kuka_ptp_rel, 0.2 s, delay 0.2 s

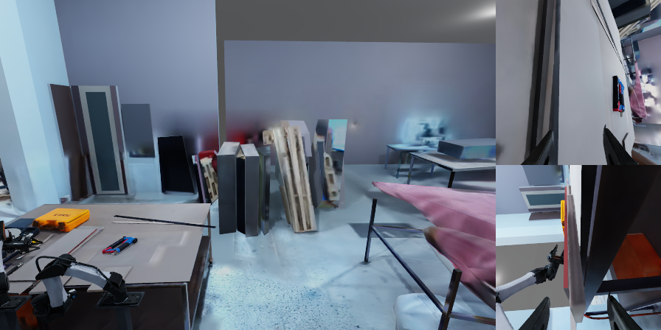R joints 100 146 51 81 74 106, 92 111 7, 90 44 -8, -9 1 -100, 53. L joints 39 133 95 -42 66 12, 453 477 83, 63 -66 -41, -2 -54 84, 46. Camera -1054 -956 1041, 97 -4 -24, -4 -100 0

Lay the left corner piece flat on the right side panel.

R: PTP_REL {A1 0.12, A2 -0.16, A3 -0.05, A4 0.38, A5 0.12, A6 -0.63}
R: GRIP(18.6)
L: PTP_REL {A1 -0.20, A2 -2.65, A3 0.93, A4 -2.33, A5 -3.66, A6 6.55}
L: GRIP(45.9)
